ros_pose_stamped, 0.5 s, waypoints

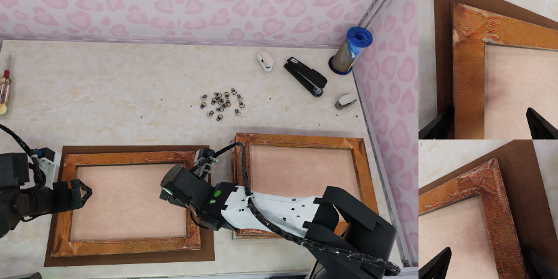R 252 -9 32, 47 23 -85, -21 -91 -36, 90. L 238 264 34, 35 -37 -86, 4 -91 40, 91. Camera -8 11 863, 43 -10 -90, -4 -100 9
right_pose: {position: {x: 0.2517, y: -0.0089, z: 0.0323}, orientation: {x: -0.951, y: 0.147, z: -0.223, w: 0.156}}
right_gripper: {position: 0.0904}
left_pose: {position: {x: 0.2378, y: 0.2643, z: 0.0338}, orientation: {x: 0.964, y: 0.054, z: 0.169, w: 0.199}}
left_gripper: {position: 0.0906}

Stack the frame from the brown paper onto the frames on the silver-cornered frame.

right_pose: {position: {x: 0.2548, y: 0.0182, z: 0.0737}, orientation: {x: -0.942, y: 0.147, z: -0.227, w: 0.198}}
right_gripper: {position: 0.0900}
left_pose: {position: {x: 0.2338, y: 0.2333, z: 0.0700}, orientation: {x: 0.950, y: 0.032, z: 0.163, w: 0.263}}
left_gripper: {position: 0.0905}
